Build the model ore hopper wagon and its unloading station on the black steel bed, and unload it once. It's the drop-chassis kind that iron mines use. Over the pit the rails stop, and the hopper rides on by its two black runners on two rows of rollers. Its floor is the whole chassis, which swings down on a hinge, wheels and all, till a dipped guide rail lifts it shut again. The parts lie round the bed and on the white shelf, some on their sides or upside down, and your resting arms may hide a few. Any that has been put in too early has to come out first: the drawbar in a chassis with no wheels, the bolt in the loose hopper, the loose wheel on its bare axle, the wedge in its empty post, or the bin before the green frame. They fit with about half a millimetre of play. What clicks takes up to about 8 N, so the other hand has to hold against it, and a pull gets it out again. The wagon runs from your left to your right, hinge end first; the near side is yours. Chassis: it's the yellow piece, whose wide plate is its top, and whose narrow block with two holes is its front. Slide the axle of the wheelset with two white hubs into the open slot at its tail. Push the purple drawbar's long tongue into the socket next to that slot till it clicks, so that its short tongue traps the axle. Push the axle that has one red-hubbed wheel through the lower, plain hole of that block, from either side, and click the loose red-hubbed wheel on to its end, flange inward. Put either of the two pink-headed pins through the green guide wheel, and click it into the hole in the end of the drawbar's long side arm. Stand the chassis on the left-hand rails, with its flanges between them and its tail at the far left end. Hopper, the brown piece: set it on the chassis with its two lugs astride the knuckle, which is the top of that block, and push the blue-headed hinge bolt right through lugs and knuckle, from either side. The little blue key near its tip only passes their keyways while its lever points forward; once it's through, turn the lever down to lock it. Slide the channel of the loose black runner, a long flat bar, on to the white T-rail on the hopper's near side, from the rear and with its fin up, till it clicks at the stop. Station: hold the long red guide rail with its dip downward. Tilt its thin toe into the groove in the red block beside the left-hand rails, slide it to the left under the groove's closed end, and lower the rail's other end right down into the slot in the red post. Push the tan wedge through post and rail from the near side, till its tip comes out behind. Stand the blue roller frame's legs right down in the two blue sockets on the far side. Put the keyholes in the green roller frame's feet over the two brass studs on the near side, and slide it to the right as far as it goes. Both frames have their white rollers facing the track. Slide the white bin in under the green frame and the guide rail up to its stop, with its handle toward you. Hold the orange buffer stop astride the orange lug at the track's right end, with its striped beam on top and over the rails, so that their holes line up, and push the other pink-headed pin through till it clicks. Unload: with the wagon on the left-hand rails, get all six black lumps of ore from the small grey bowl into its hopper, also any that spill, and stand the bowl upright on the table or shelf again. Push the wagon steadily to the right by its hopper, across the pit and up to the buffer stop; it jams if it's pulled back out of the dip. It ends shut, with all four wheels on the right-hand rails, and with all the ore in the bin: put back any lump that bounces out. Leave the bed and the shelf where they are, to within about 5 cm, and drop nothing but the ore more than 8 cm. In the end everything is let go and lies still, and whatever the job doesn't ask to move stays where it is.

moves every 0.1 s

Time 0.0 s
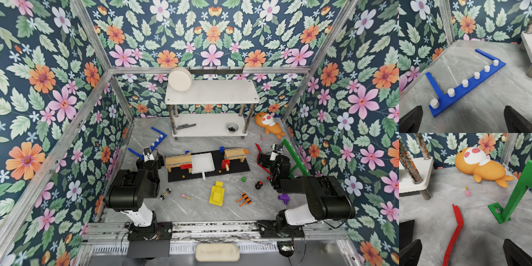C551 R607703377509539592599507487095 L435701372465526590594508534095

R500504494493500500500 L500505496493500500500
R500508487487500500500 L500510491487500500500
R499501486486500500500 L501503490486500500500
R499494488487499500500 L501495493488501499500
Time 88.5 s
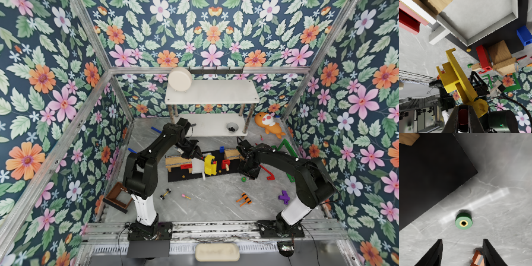C551 R570715346499600499588500452047 L510686359566574487540480589013

R501510500
R501511499
R502512498500501500500
R502513498
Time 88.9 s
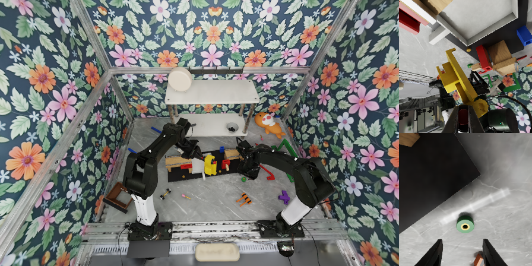C551 R570717347499600499588501452047 L510686359566574487540480589013

R502513498
R501513498
R501513499
R501513499
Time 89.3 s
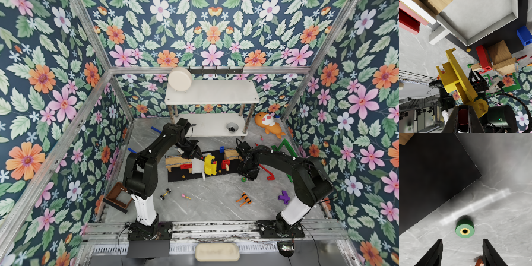C551 R570719347499600499588501452047 L510686359566574487540480589013

R501513498
R501512498
R501512498
R501513498
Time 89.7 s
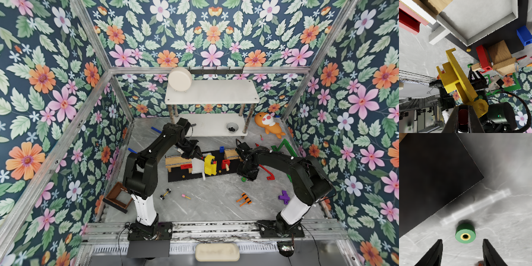C551 R570721347499600499588501452047 L510686359566574487540480589013

R502513498
R502513497
R502512498
R501512498
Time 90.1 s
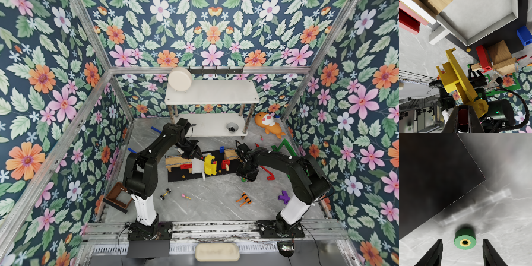C551 R570723347499600499588501452047 L510686359566574487540480589013

R501511498
R501509497
R502507497
R502506497
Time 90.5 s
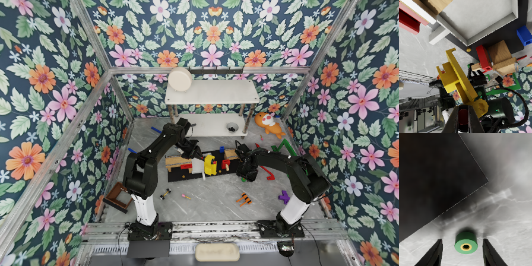C551 R570724347498600500588501452047 L510686359566574487540480589013

R502506497
R502506497
R502505497
R501503499
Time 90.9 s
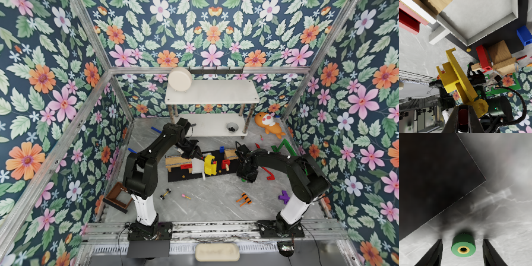C551 R570725346499600499588501452047 L510686359566574487540480589013

hold
hold
hold
hold
hold
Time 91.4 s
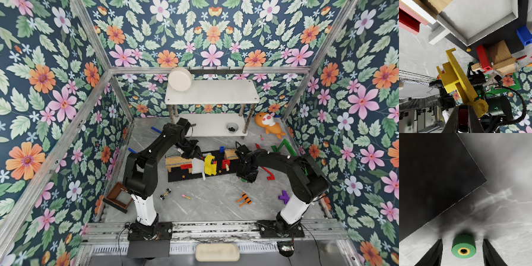C551 R570725346498600499588501452047 L510686359566574487540480589013

R501500499500500500463
R501500499500500500463
R500500499500500500480
R500500500500499500486
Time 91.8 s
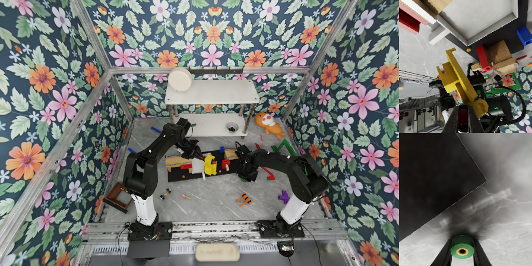C551 R570725346499600499588501452025 L510686359566574487540480589013

R500500500500500500486
R501500500500500500486
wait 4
R504492491497500498490 L489491496495497501490
R508485483494500497490 L479482493490493503490
R511479477491500495490 L472471497490490503490
R512473476491500495490 L470459505494488502490
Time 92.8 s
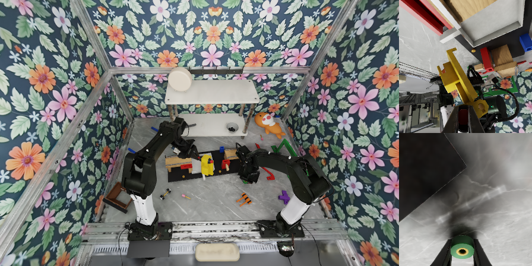C551 R573724342502600493588495452025 L504682359565575486535487593013

R509474482493500496490 L478461506497490501490
R509463479497500498490 L476460518503489500490
R510454474500499500490 L473460529508487498490
R496453474504495502490 L467467535509484498490
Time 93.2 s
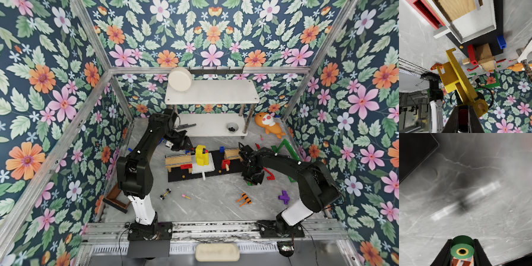C551 R575714336503600492588493453025 L496671366567574498523482596013

R483462475506490503490 L464475535508483499490
R478476478504489502490 L470483527505485499490
R472489484502488502490 L477492523506488500490
R466496489502488502490 L480500521507490500490
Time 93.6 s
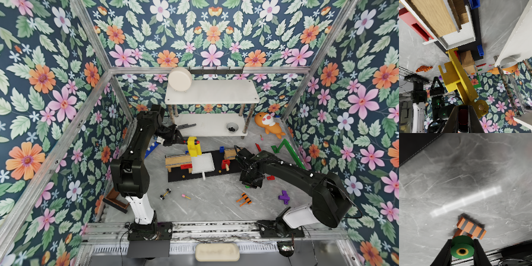C551 R568708329501600497594498466025 L486668373567573510508479597013

R459499492503486503490 L481505520508491500490
R454502497504486503490 L481511512503492500490
R451502502505486504490 L483513505499493501490
R448502503505486505490 L485513499496495501490
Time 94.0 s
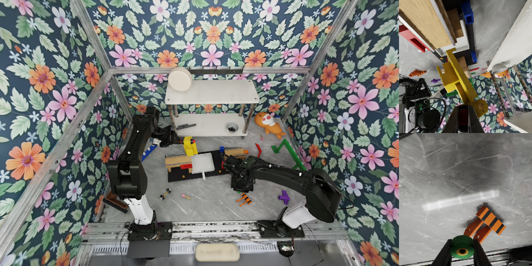C551 R556711324502600497599497483025 L481672374566573515501479598013

R460499505504491505490 L490507498497496501490
R461500502503490504490 L493502500
R459501498502488503490 L496499501
R456502494501486502490 L497499501
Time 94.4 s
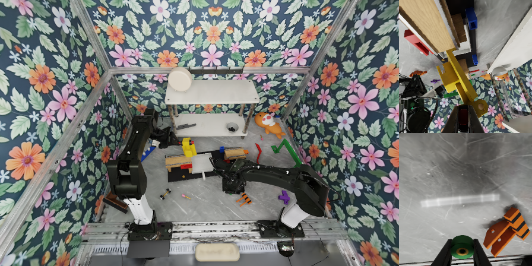C551 R545714323502600498600498495025 L479673374566574515500481598013

R453503492501484502490 L497499501
R453503494501483503490 L497499501
R452503495501483503490 L497500502
R453504495501483503490 L497500502
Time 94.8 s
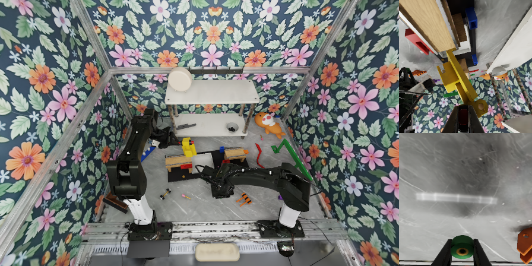C551 R533717319503600497599497512025 L479673373566573515499481598013

R456504495501485503490 L498501502
R461503496501487503490 L498501501
R472499498501491503490
R477501501502493504490
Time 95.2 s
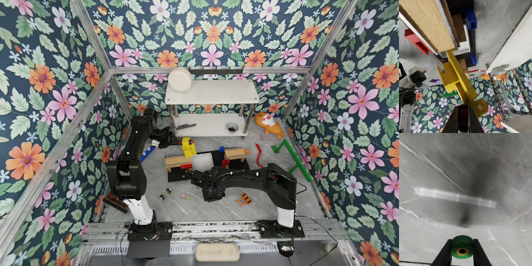C551 R524720317503600498597498523025 L479673374566573515498481598013

R481503502502495504490
R480506502502496504490
R480506502502496504490
R484504502501497504490
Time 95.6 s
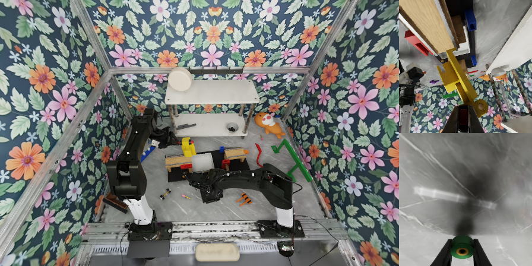C551 R522723316502600498597498526025 L479673374565574516498481598013

R488501502501497503490
R492500501501498502490
R494503500
R495506500
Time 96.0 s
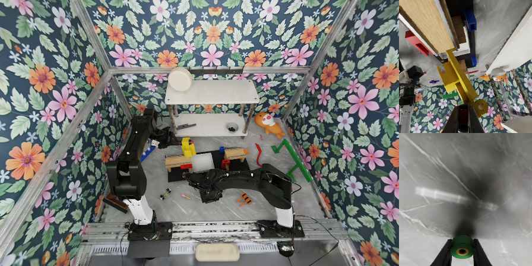C551 R520724317501600499597500526025 L479673374565574516498481598013

R495506500
R497504499
R496502499
R497501499
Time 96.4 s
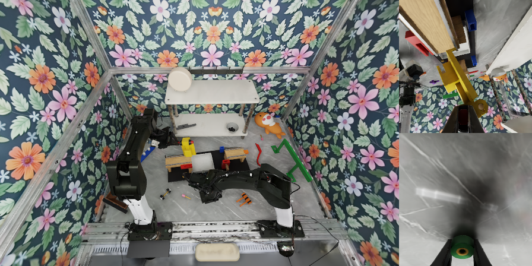C551 R520725317501600499597500526025 L479673374565574516498481598013

R497501499
R497501499
R498501499
R498500499
R498499500
R498499500
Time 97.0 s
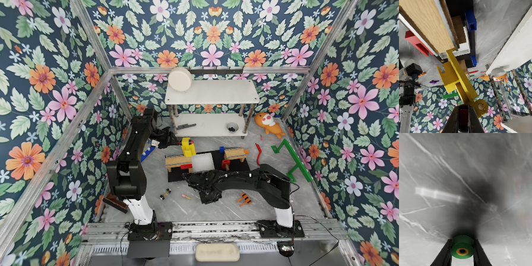C551 R520725316501600499596499527025 L479673374565574516498481598013

hold
R498499501
R498499501
R498499501
R498498501
R498498501
R502498499499500498523
R506498497498500497523
R512489495497500494517
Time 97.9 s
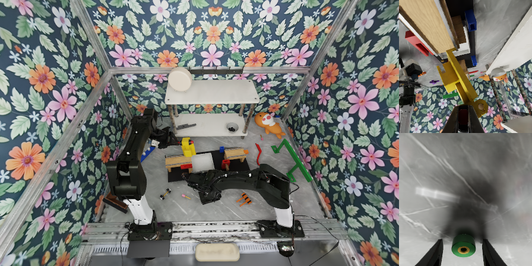C551 R520725316501600499596499528046 L479673374565574516498481598013

R519480492496500492500
R507471497499500497500
R495465502501500503500
R493470503502500505500
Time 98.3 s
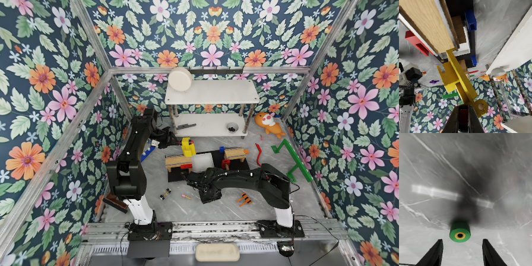C551 R520720317504600498596497528046 L479673374565574516498481598013

R496477502501500504500
R502485499
R504489498
R503489498
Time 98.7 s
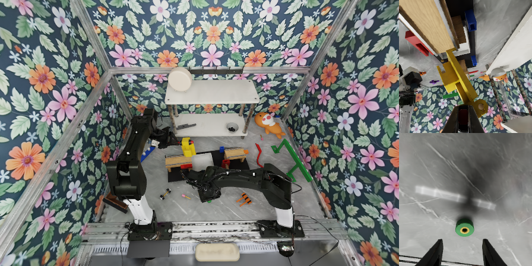C551 R519718317502600498596498528046 L479673374565574516498481598013

R502489499
R501490499
R500491500
R500495500
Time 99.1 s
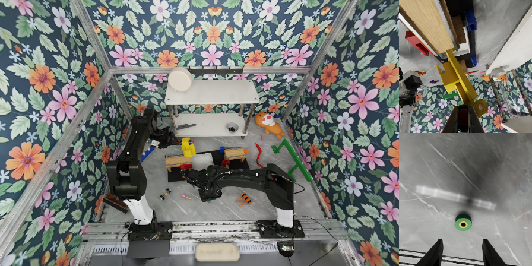C551 R519715317502600499596499528046 L479673374565574516498481598013

hold
hold
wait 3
R512495505499508501492
R524488511499515501492
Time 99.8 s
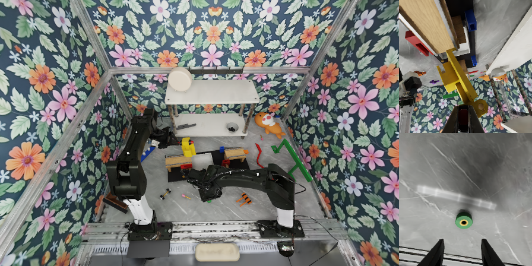C551 R520714317500600498596500526041 L479673374565574516498481598013

R523489509499514501495
R530487510499518501500
R534489507498520500500
R533494504497518499500
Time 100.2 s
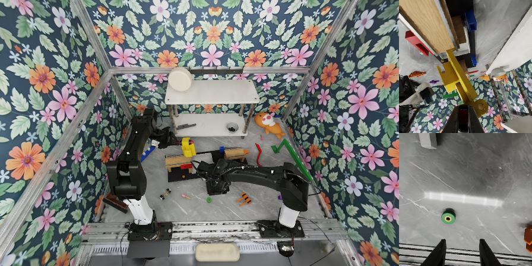C551 R528708321497600498599504510039 L479673374565574516498481598013

R535491506498519500500
R538492507499520500500
R533496503498517499500
R535494504499518499500
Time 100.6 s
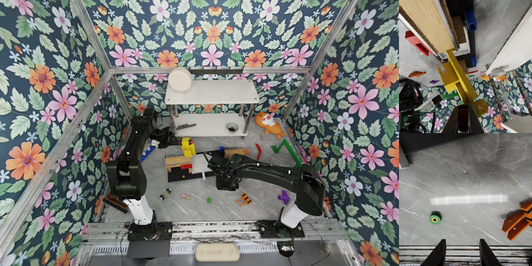C551 R538703325494600499600506493039 L479673374565574516498481598013

R537494504499519500500
R533498501499516499500
R536496502499518499500
R537497502500519499500
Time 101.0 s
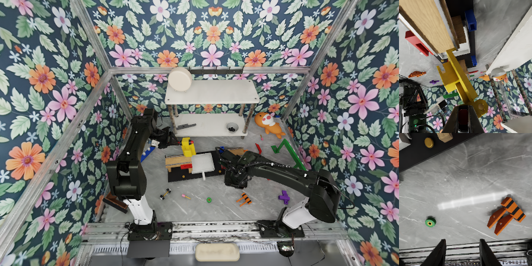C551 R547699327491600502597509476039 L479673374565574516498481598013

R532501500499516498500
R537500500499518499500
R539500499500519499500
R533503498499516498500
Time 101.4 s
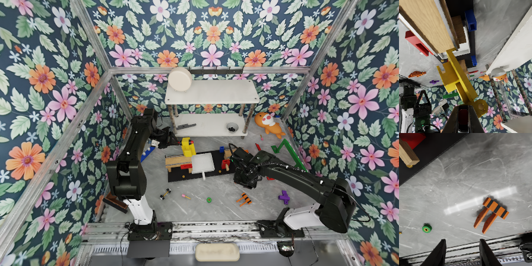C551 R558696328490599505591511460039 L479673374565574516498481598013

R535501497500518498500
R537503496500520499500
R544505493500523499500
R547504492501526499500
